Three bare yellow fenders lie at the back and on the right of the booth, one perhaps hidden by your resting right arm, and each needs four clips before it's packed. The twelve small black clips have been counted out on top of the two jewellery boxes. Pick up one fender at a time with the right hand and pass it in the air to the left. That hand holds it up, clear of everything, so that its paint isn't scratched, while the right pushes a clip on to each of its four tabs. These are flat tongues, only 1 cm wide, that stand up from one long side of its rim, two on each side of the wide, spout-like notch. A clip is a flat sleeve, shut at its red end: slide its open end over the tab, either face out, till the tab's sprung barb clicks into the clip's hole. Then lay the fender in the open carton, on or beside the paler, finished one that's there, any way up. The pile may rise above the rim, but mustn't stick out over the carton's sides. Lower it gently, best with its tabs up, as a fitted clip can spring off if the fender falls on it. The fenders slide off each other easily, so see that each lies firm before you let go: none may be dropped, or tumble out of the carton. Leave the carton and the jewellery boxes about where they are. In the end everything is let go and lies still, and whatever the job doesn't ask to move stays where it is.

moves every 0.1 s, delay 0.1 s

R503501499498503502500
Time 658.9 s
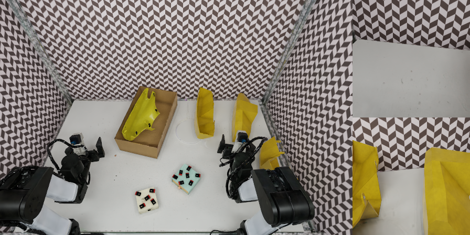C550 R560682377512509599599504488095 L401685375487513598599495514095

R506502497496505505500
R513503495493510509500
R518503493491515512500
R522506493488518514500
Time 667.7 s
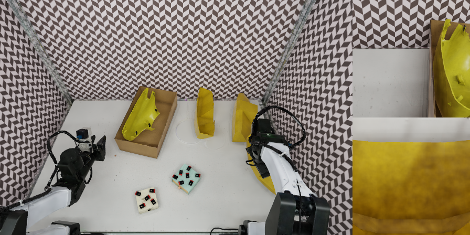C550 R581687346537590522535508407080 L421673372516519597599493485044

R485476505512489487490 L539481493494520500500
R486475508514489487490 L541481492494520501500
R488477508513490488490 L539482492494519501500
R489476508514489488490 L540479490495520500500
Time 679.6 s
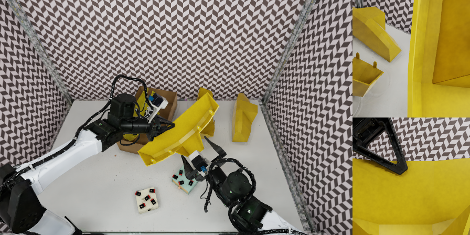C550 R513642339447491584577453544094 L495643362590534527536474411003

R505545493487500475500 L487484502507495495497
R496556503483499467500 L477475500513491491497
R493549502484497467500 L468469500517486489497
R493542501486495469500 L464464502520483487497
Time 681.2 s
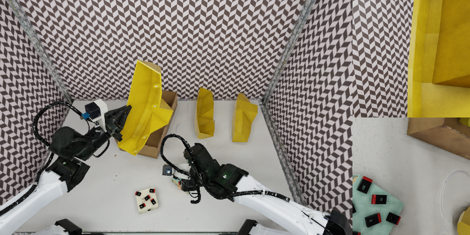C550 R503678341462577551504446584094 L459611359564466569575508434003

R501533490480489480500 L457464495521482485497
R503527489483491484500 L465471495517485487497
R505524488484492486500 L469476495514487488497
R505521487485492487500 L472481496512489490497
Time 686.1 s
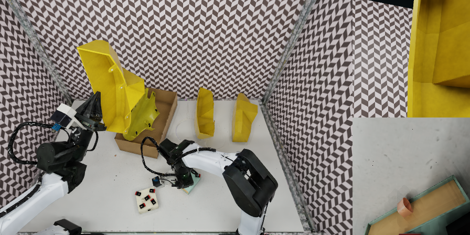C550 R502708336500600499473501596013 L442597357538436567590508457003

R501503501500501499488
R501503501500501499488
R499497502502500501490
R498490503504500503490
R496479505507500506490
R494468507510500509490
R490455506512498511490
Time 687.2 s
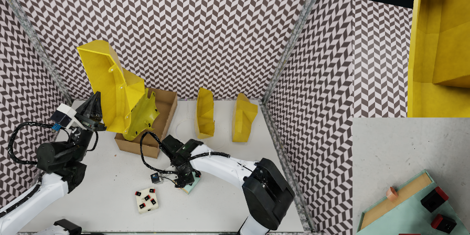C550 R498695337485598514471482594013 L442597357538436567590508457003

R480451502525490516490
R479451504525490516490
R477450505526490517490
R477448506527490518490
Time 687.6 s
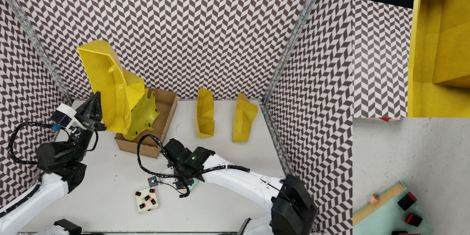C550 R493684336469590530466460585013 L442597357538436567590508457003

R477447506527490518490
R476445506528490519490
R475443507528491520490
R475442506528491520490
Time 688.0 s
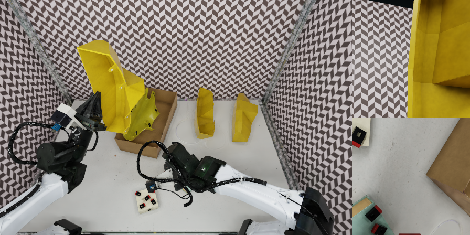C550 R487674335453577543465439571013 L442597357538436567590508457003

R475438506529491521490
R475436505529491522490
R476434504529491522490
R476432503529491523490
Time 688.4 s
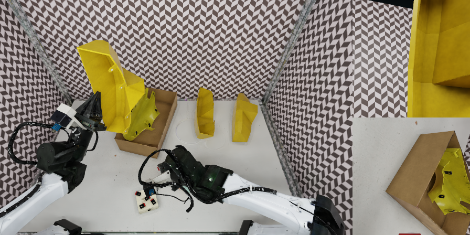C550 R480665335438559551469421553013 L442597357538436567590508457003

R477430502529491523490
R478429501530491524490
R478426499530491525490
R479424498530490525490
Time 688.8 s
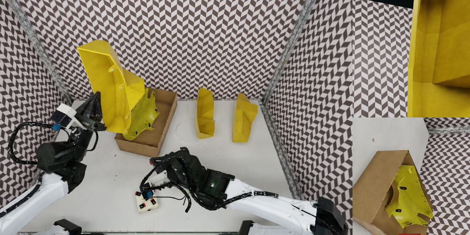C550 R474655337426537556478408532013 L442597357538436567590508457003

R480422496530489526490
R481424495529489525490
R483430495527490524490
R489443494521493519490
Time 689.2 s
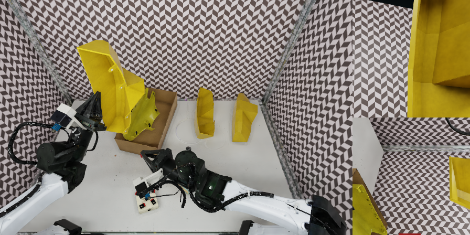C550 R467642336416512553492401509013 L442597357538436567590508457003

R497452495515496515490
R502460495511498512490
R503467496508499509490
R504471497507500508490
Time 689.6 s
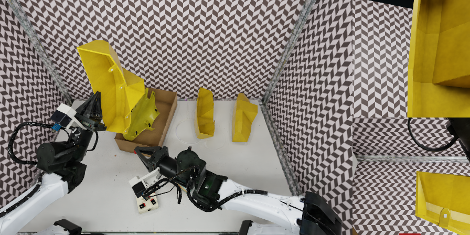C550 R465636335413502550498400501013 L442597357538436567590508457003

R504473498506500507490
R504476498505500507490
R504480498503500505490
R504483498502500504490
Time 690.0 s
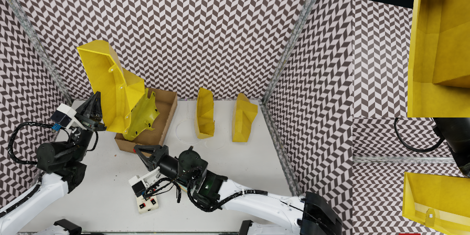C550 R466633335413496550502400497013 L442597357538436567590508457003

R502489499
R500494500
R499497501
hold
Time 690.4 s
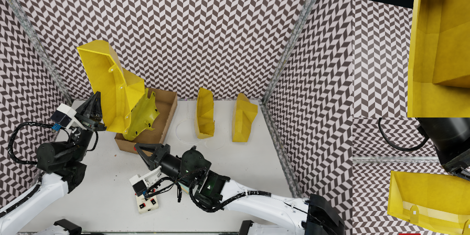C550 R466630335413494550505400496013 L442597357538436567590508457003

hold
hold
R499503501
R500503501
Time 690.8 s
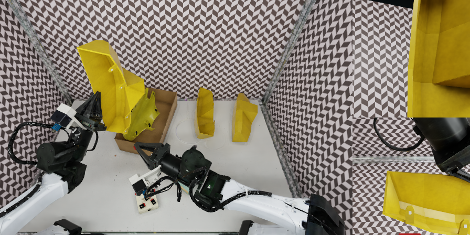C550 R466629335413493550505400495013 L442597357538436567590508457003

R487502501500500500490
R476501502
R476501502
R478500504
R484497507
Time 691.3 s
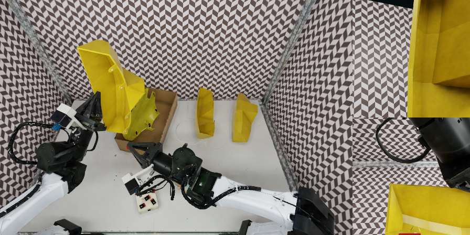C550 R459630335412495548504400496013 L442597357538436567590508457003

R484495508
R486498507
R490500504
R493500505
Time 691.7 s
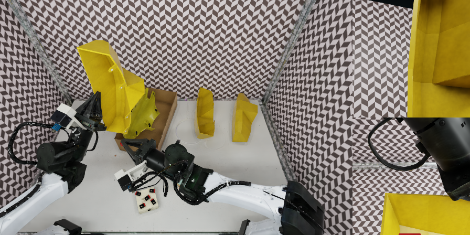C550 R455629338413494548505400496013 L442597357538436567590508457003

R494499506
R494499507
R494500508
R494502508
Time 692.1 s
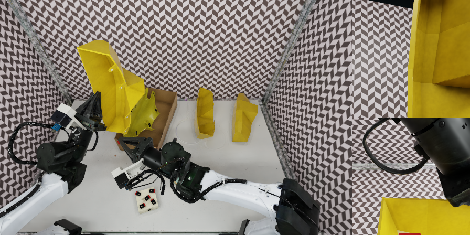C550 R453628339413493548505400496013 L442597357538436567590508457003

R496502507
R498502505
R498501502
R498501502
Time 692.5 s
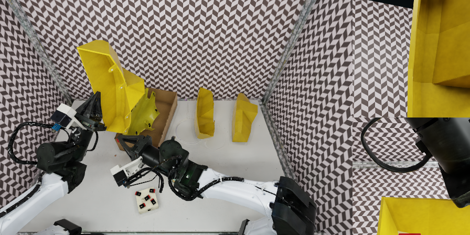C550 R453628341413494549505400496013 L442597357538436567590508457003

R498501501
R498502501
R499502501
hold
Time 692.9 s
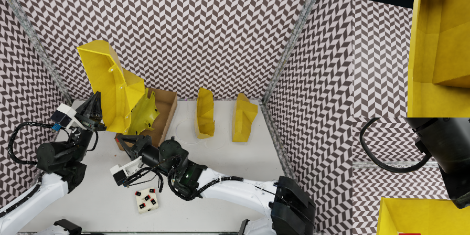C550 R452629341413493549505400496013 L442597357538436567590508457003

hold
hold
R503501505500502500490
R505501510500503500490
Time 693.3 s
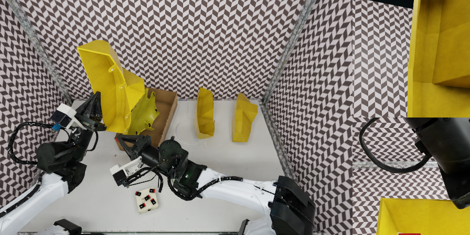C550 R452628341413493549506400495013 L442597357538436567590508457003

R510501517500505500490
R512502519500506500490
R512502518500505500490
R508502513499504500490
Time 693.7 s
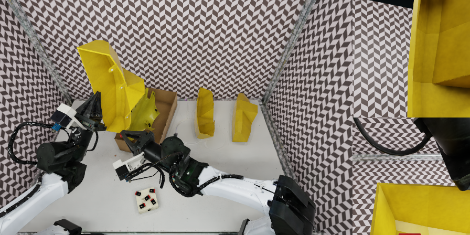C550 R455628346416492553506400495013 L442597357538436567590508457003

R505503507
R503503504
R503503503499502500490
R502503503
R502503502
R501503502
R500503499499501499490
R498503496499500499490
R497503494
R496503493499499499490
R495503491
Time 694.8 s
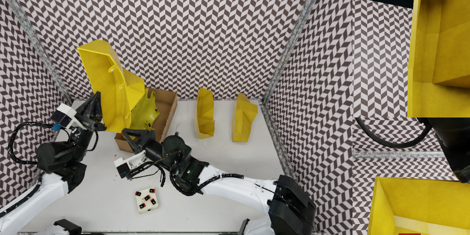C550 R455628346416492553506400495013 L442597357538436567590508456003

R495503491499498499490
R495503492
R496503492
R496503492
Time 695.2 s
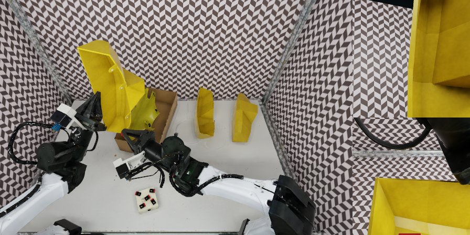C550 R455628346416492554506400495013 L442597357538436567590508456003

R496503492
R496503492
R496503493
R496503493
R496503493500497499490
R496503494499497499490
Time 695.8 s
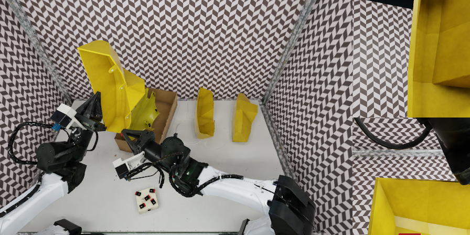C550 R455628346417492555506400495013 L442597357539436567589508456003

R496503494500497499490
R497503494500497499490
R497503494
R497503495
R497503495500497499515
R497503495500497499515
R497503495500498499513
R506502510500504500500
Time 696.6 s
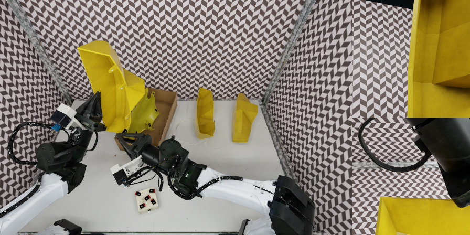C550 R451628339411493546506400495027 L442597357538436567590508456003

R511501518500508501500
R510501517499508501500
R518502509499508500500
R525502501499508500500
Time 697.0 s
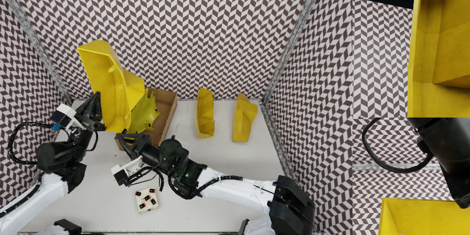C550 R453630342413494549505400496027 L442597357538436567590508456003

R523509496492510499500
R516515495485512497500
R507523495479514495500
R502532495475514493500
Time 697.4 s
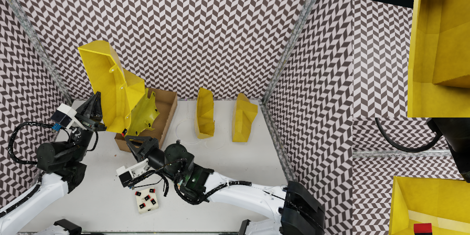C550 R458634340418502557501400505027 L442597357538436567590508457003

R503530498474516493500
R503525500475517494500
R502527499474517494500
R502534498473517493500
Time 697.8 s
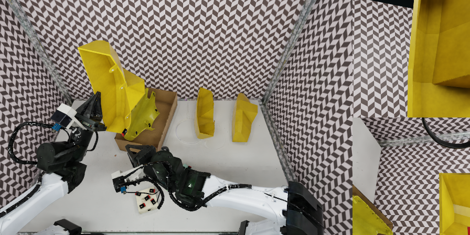C550 R457643338426522563496404528027 L442597357538436567590508457003

R503538497473517492500
R503537496473517492500
R503535494474516492500
R503533493474516492500
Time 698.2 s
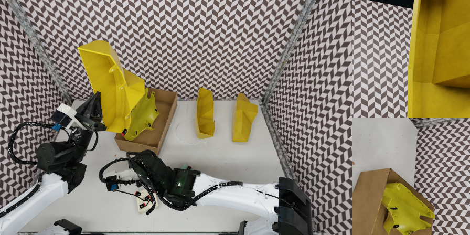C550 R456654337438545564493415552027 L442597357538436567590508457003

R504534492474516492500
R504534491474516492500
R505535490474516492500
R505535489473516492500
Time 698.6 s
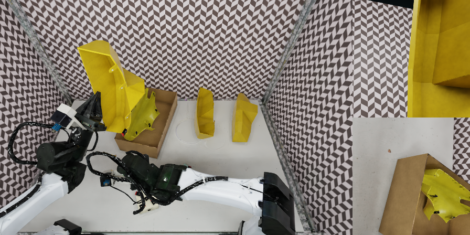C550 R456663336451564559496430572027 L442597357538436567590508457003

R505535487473515492500
R504534487473515492500
R505534486472515492500
R505534486472515491500
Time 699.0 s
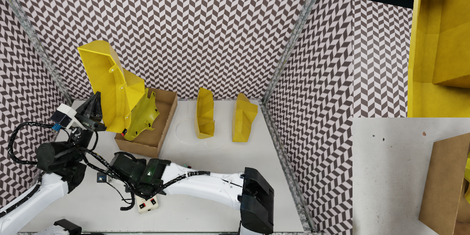C550 R455674333463580547502450587027 L442597357538436567590508457003

R506534486472515491500
R506534485473514491500
R506524486479510493500
R506521486481510493500
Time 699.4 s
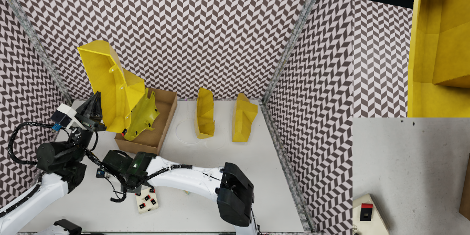C550 R455683331475592531511471595027 L442597357538436567590508457003

R505517487482509494500
R503517488483509495500
R505515490486507495500
R505514490487506495500
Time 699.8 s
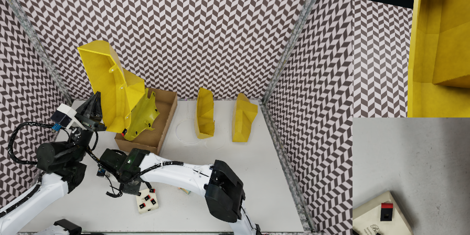C550 R455688328480596520517483597027 L442597357538436567590508457003

R504511491488505495500
R502510492489505496500
R503511492489505495500
R504511492489505495500
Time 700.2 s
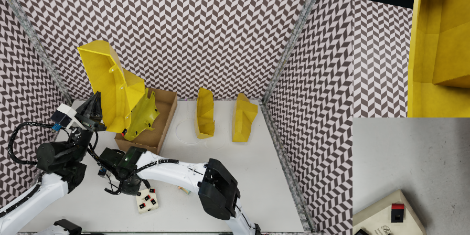C550 R455691327482598513521491597027 L442597357538436567590508457003

R504510493490504496500
R505507494493503496500
R505504494495502497500
R503502495496502497500
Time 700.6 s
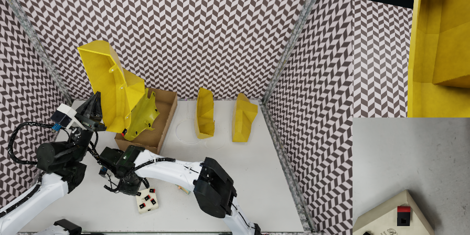C550 R455693327484598508523496597027 L442597357538436567590508457003

R503502495496502497500
R503502495497501497500
R504503495497501497500
R503503496497501497500
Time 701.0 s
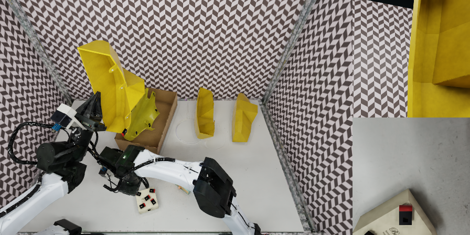C550 R455693326485599507524497597027 L442597357538436567590508457003

R502502497
R501501498
hold
hold
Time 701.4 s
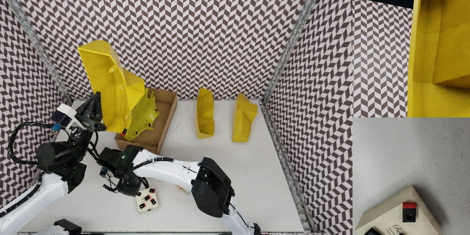C550 R456694325487599505525498597027 L442597357538436567590508457003

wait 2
R500511501499500498500
R501521501498501496500
R501522501498501496500
R502524501498501496500
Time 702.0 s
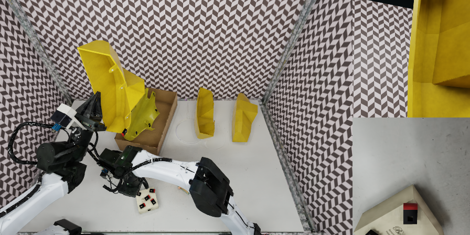C550 R456698325491600503525499597027 L442597357538436567590508457003

R502521501498500496500
R502521501498500496500
R503521500498500496500
R503517500499500496500
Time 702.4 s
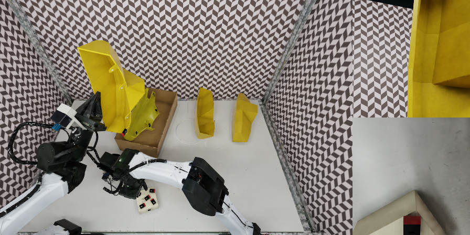C550 R457703325495600501525500597027 L442597357538436567590508457003

R503513501
R503513501499500497500
R503514501499500497500
R504516500499500496500
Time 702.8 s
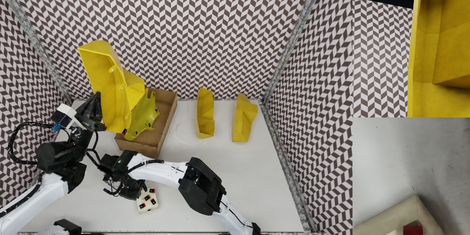C550 R457706325497600500525500597027 L442597357538436567590508457003

R504513500
R503508501
R502505501
R502505501
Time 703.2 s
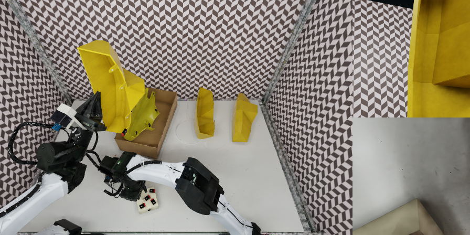C550 R457708324498600500525501597027 L442597357538436567590508457003

R502505501
R502505501
R502505501
R503505501
R503504501
R503504501
R503504501500500499473
R503504501500500499473
R503504500500500499488
R503504500500500499488
